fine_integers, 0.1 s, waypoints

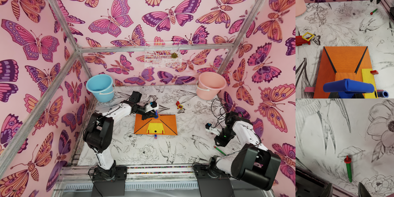R 145 -376 82, -7 0 -100, 64 -77 -4, 32. L 317 17 155, -4 -87 -50, -100 6 -2, 16. Camera -118 65 872, 63 0 -78, -2 -100 -2
14542,-37636,8201,-29342,-10555,1111,3179,31681,1660,15531,15262,-16310,8996,1572

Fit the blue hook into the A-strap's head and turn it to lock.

13115,-39212,7401,-29233,-12212,1268,3192,31353,1787,15703,15210,-16266,8770,1034
